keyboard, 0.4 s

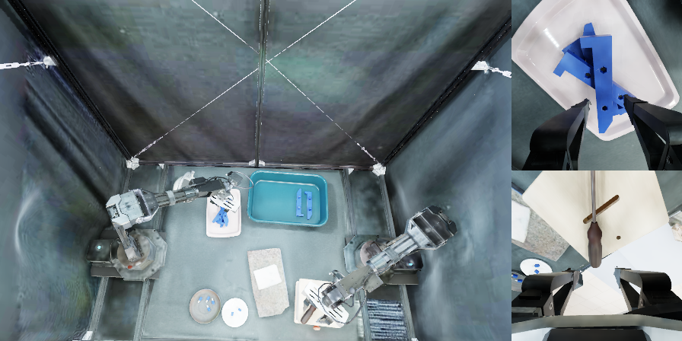R 210 1084 5, -24 93 -27, 74 -1 -67, 46. L -114 1186 414, 0 100 -1, 85 -1 -53, 34. Camera 1258, 2 89 45, 100 -2 0

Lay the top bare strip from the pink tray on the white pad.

L> f11 w1
